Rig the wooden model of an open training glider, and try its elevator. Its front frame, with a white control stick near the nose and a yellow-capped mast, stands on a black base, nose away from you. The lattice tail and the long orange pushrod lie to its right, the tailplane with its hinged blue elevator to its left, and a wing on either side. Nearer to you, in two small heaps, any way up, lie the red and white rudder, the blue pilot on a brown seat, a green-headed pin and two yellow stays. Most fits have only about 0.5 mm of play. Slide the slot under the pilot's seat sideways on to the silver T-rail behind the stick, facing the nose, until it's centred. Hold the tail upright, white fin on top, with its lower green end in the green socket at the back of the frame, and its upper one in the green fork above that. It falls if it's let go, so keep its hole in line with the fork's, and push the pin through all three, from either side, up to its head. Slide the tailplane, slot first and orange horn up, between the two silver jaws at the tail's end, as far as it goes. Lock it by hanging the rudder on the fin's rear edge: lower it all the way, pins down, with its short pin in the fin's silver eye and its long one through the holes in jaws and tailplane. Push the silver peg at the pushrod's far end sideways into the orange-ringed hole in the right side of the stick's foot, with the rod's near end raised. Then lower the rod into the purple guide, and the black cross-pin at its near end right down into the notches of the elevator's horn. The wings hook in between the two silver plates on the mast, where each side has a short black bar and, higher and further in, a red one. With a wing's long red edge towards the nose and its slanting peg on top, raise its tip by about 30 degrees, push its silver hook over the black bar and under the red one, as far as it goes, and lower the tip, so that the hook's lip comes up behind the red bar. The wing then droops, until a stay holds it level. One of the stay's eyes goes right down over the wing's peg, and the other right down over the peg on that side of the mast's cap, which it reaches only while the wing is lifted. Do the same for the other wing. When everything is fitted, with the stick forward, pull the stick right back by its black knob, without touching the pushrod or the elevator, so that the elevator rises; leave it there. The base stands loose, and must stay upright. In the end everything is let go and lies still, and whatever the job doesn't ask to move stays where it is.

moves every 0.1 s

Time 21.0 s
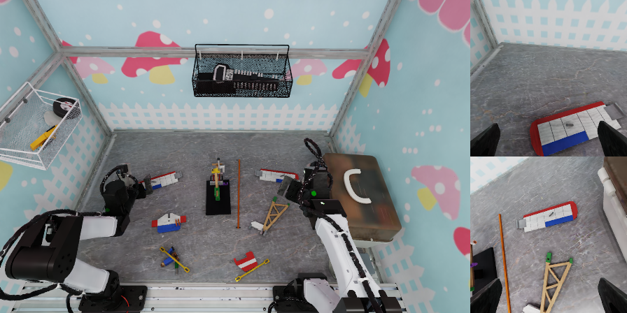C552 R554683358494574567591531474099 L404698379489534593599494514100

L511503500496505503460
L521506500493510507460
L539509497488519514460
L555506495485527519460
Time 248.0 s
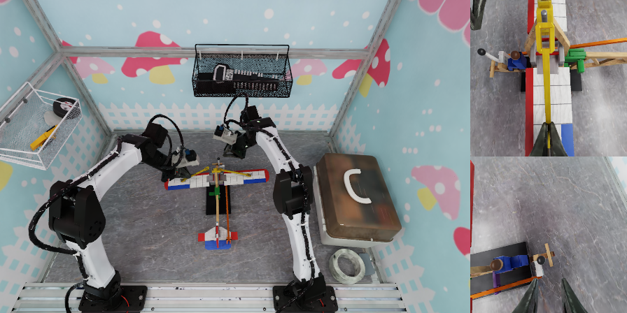C552 R492687402436575514517497598025 L459683371562578507510501401004

L501494497497499510497
L500496498496499510497
L500497499496499510497
L500497500497499510497
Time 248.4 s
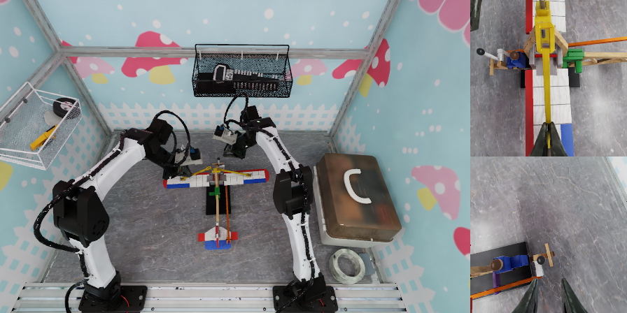C552 R492687402436575514517497598025 L460681370555583506511501401004

L500497499497499511497
L503494501498500509497
L506492504500501508497
L505495503500500505497
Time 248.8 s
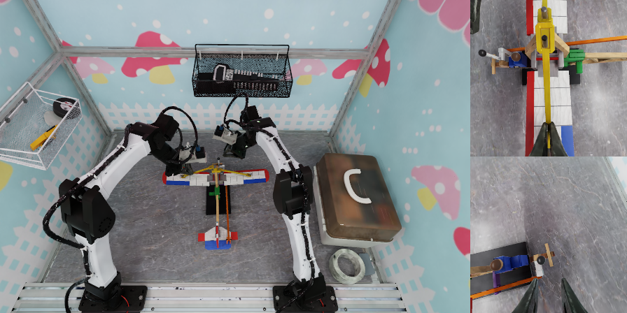C552 R492687402436575514517497598025 L462678371548588506510502401004

L502499501499500503497
hold
hold
L501500502
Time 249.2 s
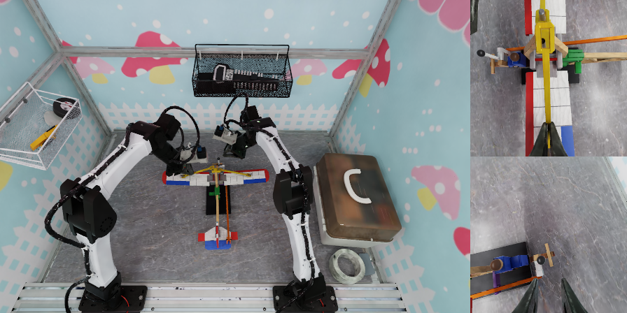C552 R492687402436575514517497598025 L462678371546588506510501400004

L501500503
L501500502
hold
hold
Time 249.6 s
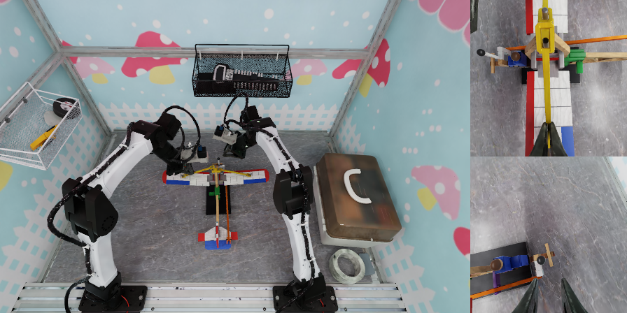C552 R492687402436575514517497598025 L462678371546589505510501401004

hold
L500501501500500501497
L499503501500500502497
L499505501500500503497
L499505500500499503497
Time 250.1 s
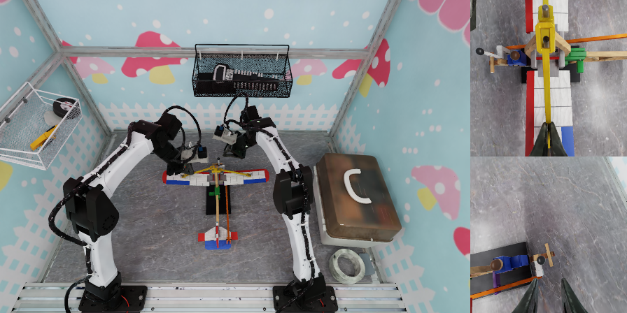C552 R492687402436575514517497598025 L462679371544589505510501401004

L499505500500499504497
L499505500500499503497
L499506500500500503497
L500506500
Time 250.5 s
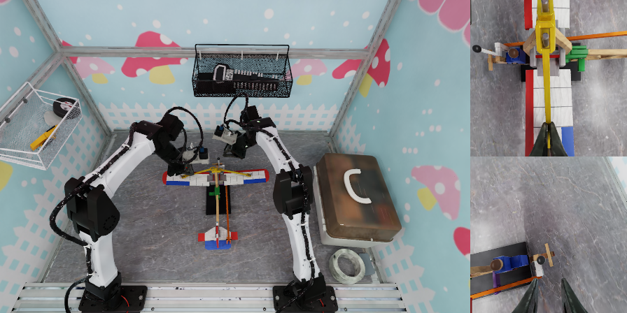C552 R492687402436575514517497598025 L462680371542591505510501401004

L500505500
L500504500
L500504500
L500503500
L500503500
L500503500
L500503500
L500503500
L500503500
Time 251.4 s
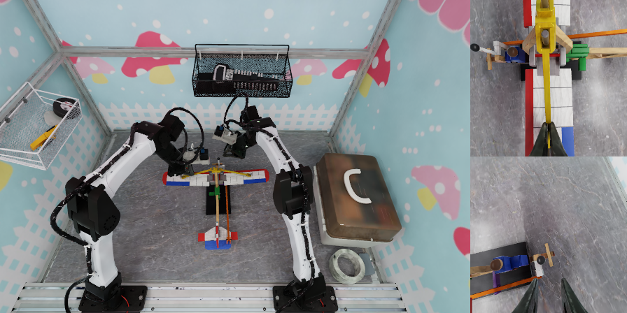C552 R492687402436575514517497598025 L462681371541591505510501401004

hold
hold
hold
hold
hold
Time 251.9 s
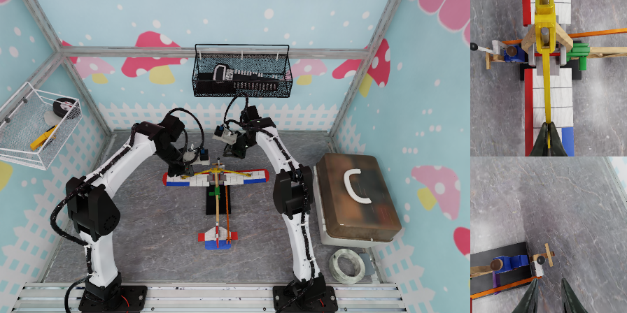C552 R492687402436575514517497598025 L462681371541591505510501401004

L500499500500500500516
L500499500500500500516
L500499500500500500512
hold
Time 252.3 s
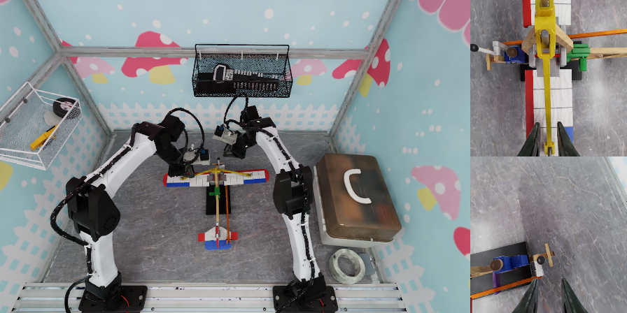C552 R492687402436575514517497598025 L462681371541591505510501401018

hold
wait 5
L497490500
L495480501
L489460502505500498500
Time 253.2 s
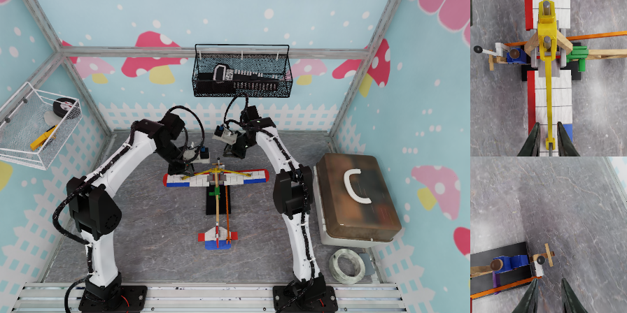C552 R492687402436575514517497598025 L462679371541591505510501401018

L483446501509501496500
L482448499516501494500
L485450498523500491500
L500471492522498491481
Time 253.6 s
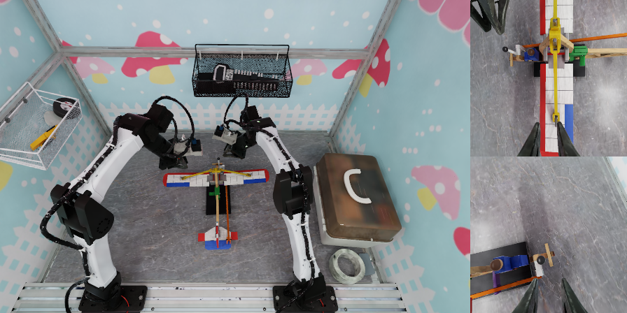C552 R492687402436575514517497598025 L457667371544588517512512402012

L514489494521495492481
L523508497517492492495
L527519498515489492500
L524519497515487490500
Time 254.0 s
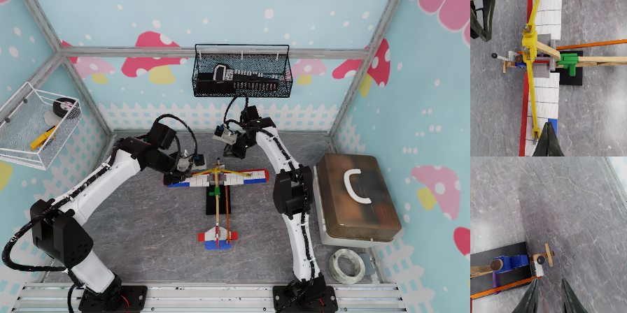C552 R492687402436575514517497598025 L462674364547585524516519403000

L520513497517485488500
L517508496518484486500
L516508495518484484500
L511513500518484483500
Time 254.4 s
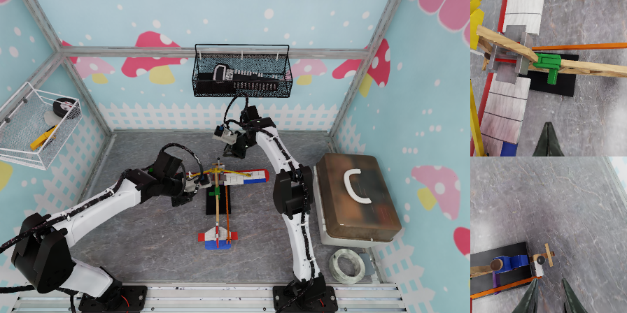C552 R492687402436575514517497598025 L466689355548580535529523407000

L507518507519485483500
L508513518519487485500
L513505526519490487500
L521487528518493489500
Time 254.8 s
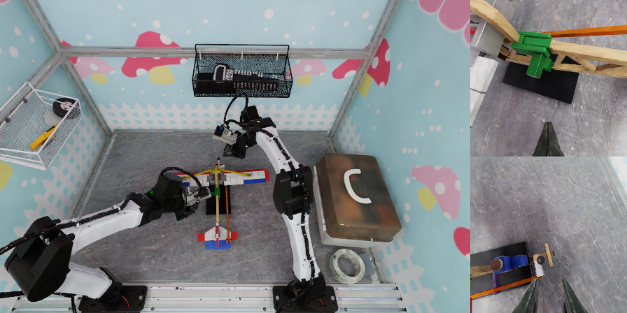C552 R492687402436575514517497598025 L467701354550573547540528413000

L524484524514495492500
L517484516510496494500
L509483513509497495500
L505481514508497495500
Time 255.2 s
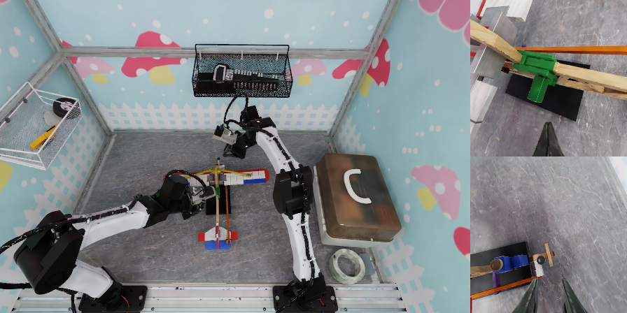C552 R492687402436575514517497598025 L472701356552570550542531414000

L504482512508497496500
L503483511507497496500
L503484511507498496500
L503485509506498497500
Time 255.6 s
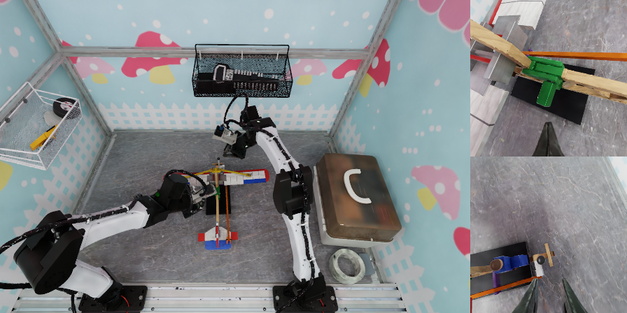C552 R492687402436575514517497598025 L472700358552567553544533416000

L502488506504499497500
L501491504503499498500
L501493502
L500494501
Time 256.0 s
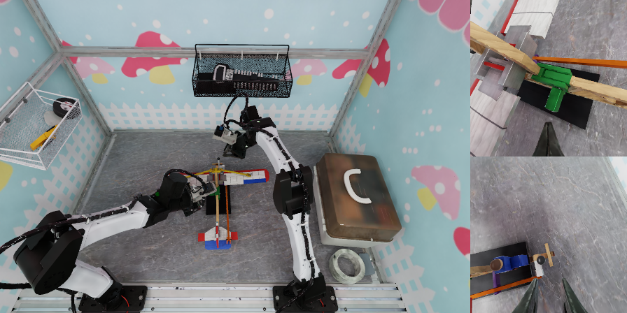C552 R492687402436575514517497598025 L472698359552564556545534418000

L500496500
L500497500
hold
hold
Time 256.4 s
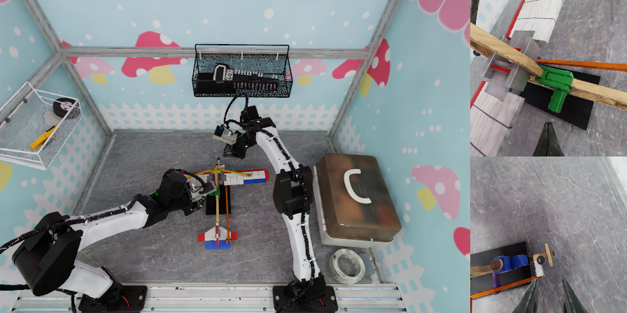C552 R492687402436575514517497598025 L473697359553564556545535418000

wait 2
L502501499
L505501499
L507501499
L508502499
L507505499
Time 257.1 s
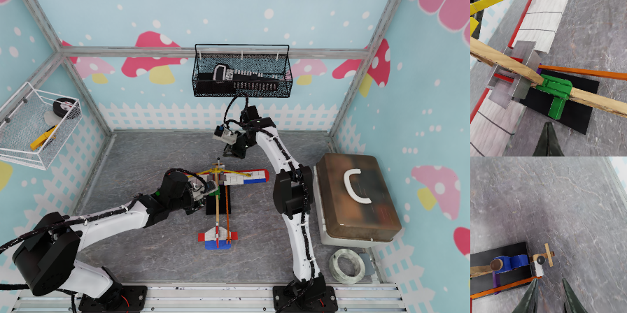C552 R492687402436575514517497598025 L475695359554562557546535418000

L505507499
L504510499
L504511499498500502500
L503512499497501503500
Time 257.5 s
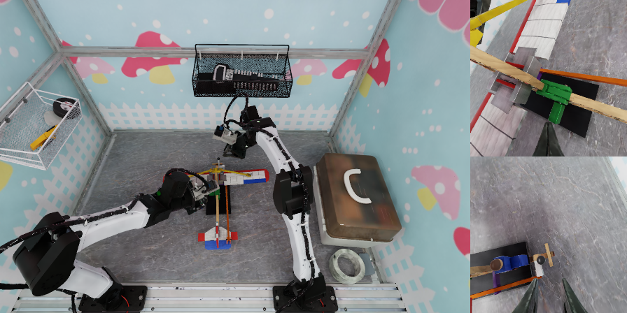C552 R492687402436575514517497598025 L476694359554561558546536419000

L503512499497501502500
L502512498497501502500
L501514497497501503500
L501514497497501503500
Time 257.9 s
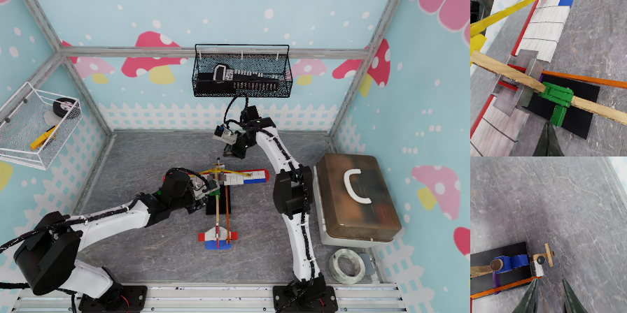C552 R492687402436575514517497598025 L476694360554561558546536419000

L501514497497501503500
L501513497497501502500
L501513496497501502500
L501512495497502502500
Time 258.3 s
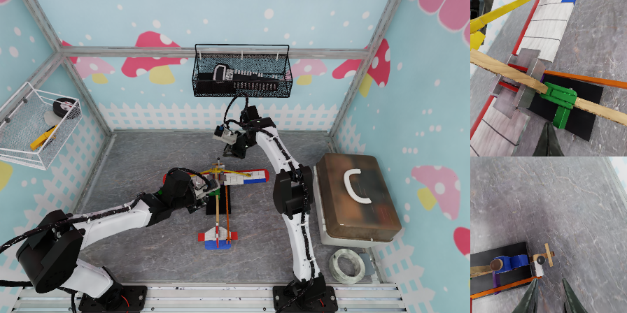C552 R492687402436575514517497598025 L476694361553561559547537420000

L500511493497502502500
L500509492496502502500
L500507492497502501500
L500507492497502501500
L500507492497502501500
L500507492497502501500
L500507492497502501500
L500507492497502501500
L498505495
L497503497498501501500
L496502499499500500500
L495500501500499500500
L493500501
L491500500
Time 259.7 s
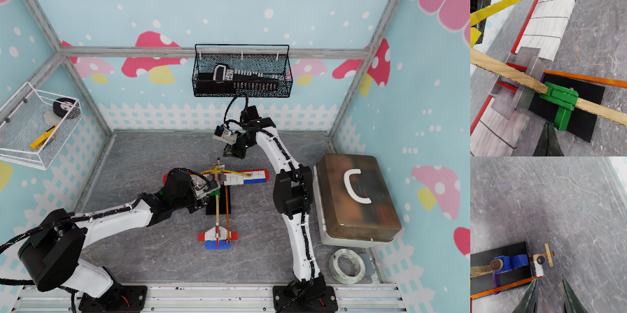C552 R492687402436575514517497598025 L476695361552561559547537420000

L489499500
L488497500
L487494499
L486486504504498499500
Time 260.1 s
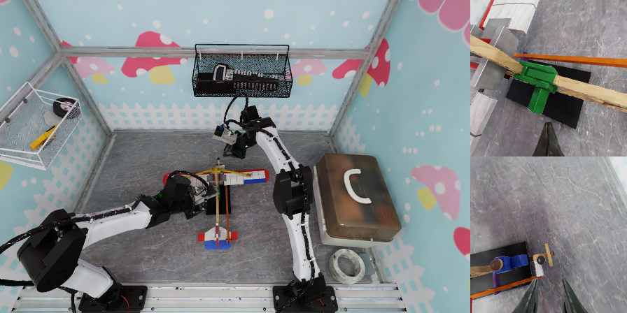C552 R492687402436575514517497598025 L474701356552568552544531416000

L487472515509496497500
L488465519512495496500
L488464521513495495500
L485466522513494496500
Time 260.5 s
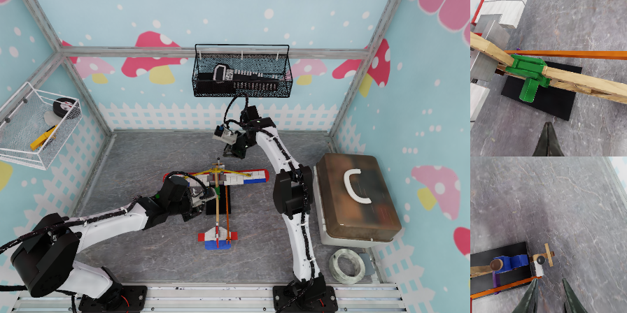C552 R492687402436575514517497598025 L473701353553569549541529414000

L487468522512494496500
L489470523512494497500
L492471524512494497500
L492471525513493496500
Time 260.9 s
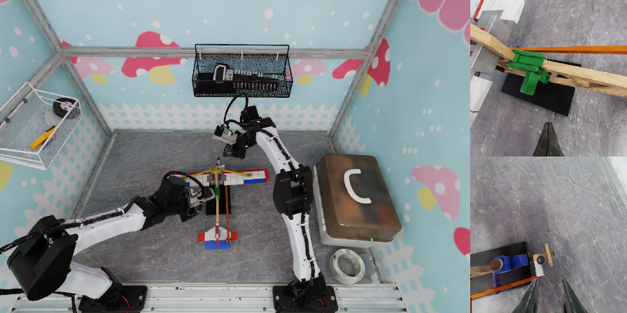C552 R492687402436575514517497598025 L471700353553570548541528413000

L492470525513493496500
L493470526513493496500
L495472524513494496500
L498477519511496497500
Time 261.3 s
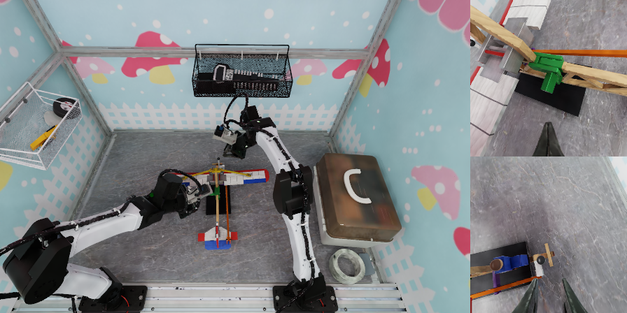C552 R492687402436575514517497598025 L469696356553566554545533417000

L500483514508497498500
L501489509505498498500
L501492505503499499500
L502495503
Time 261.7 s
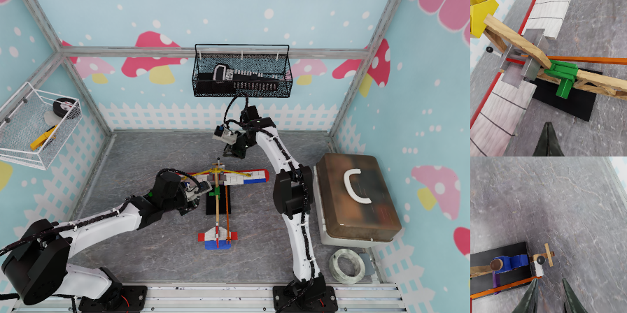C552 R492687402436575514517497598025 L469694359552562558547537419000

L501496501
L501498500
hold
hold
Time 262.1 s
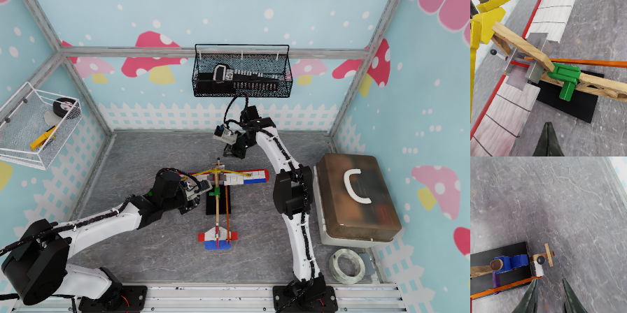C552 R492687402436575514517497598025 L469693359552561559547537420000

hold
R496504500 L493494495
R492508499501500500500 L485487492
R488512499 L481468492498501501500
R485515497 L482457493496503502500
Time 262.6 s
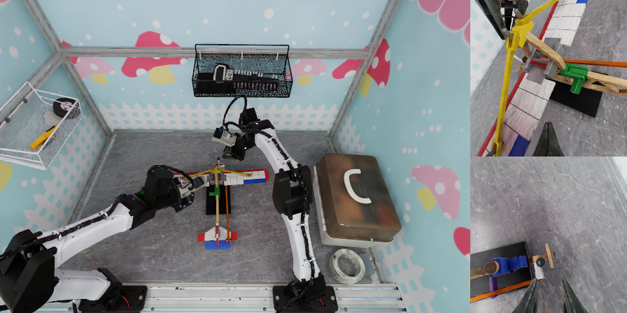C552 R490690402436576513517497598025 L465684360552558562549539422000

R485509498 L472463497487507503500
R487506499 L459478498479511504500
R490505499 L445493491472513501500
R491504498 L446501480467517495500
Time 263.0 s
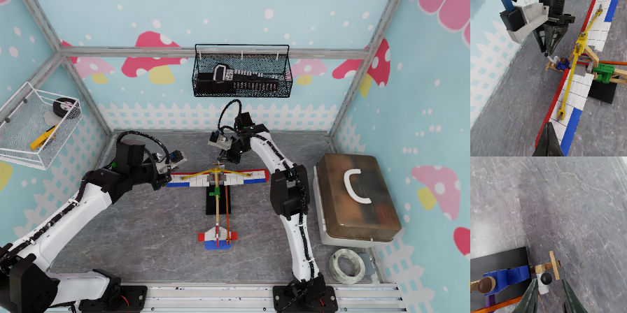C552 R487694401436576513517497599025 L448665367553562558549534420000

R493501498 L452498469468518486500
R495495499 L459487464471517478500
R497491500 L478503463478515478500
R498490500 L495521467483513480500
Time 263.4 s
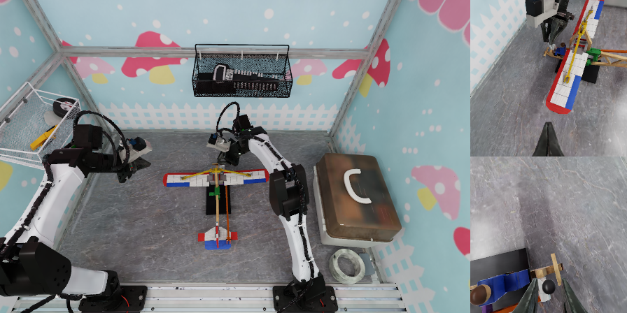C552 R485696400436576513517497599025 L430660365564563544547514413000

R499491499 L509535471486511485500
R499491499 L512536479488508489500
R499490499 L509523487491505492500
R498488499 L507514492494504493500
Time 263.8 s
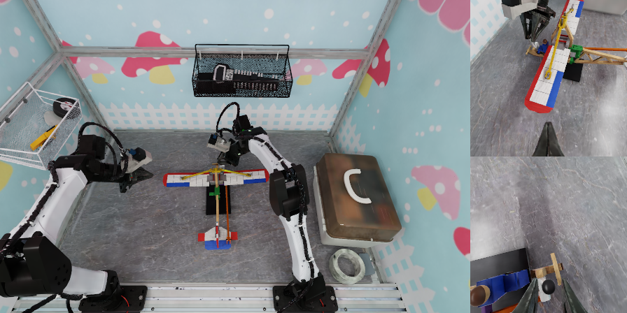C552 R485696400436576514518497598025 L431667360571561536542505409000

R499490499 L506510494495503494500
R499494500 L506511493494502494500
L506512492493502495500
R500504500 L506511492493502495500
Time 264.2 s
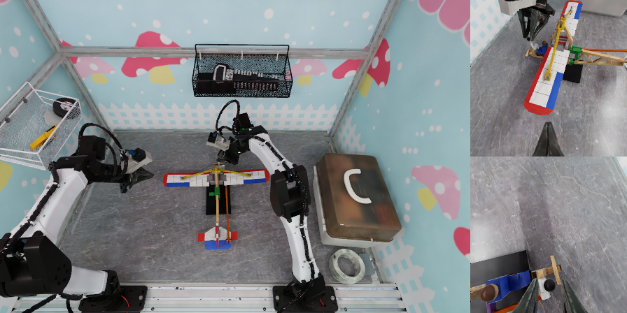C552 R485693400436575515518495598025 L432667360572560536541506409000

R500504500 L505509493493502496500
R500504500 L503507495494501497500
R500504500 L502505496496501498500
R500504500 L501503496
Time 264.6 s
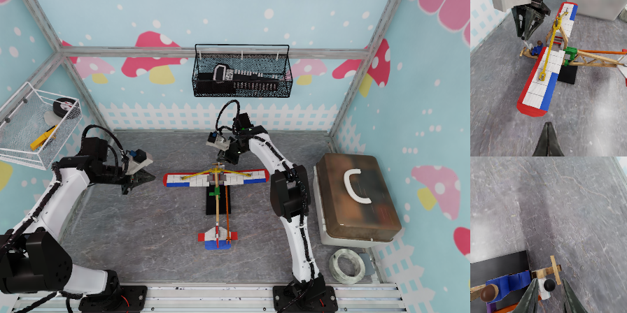C552 R485693400436575515518495598025 L433669359574559532540500408000

R500504500 L500501498
R501504500
R500504500
R500503500
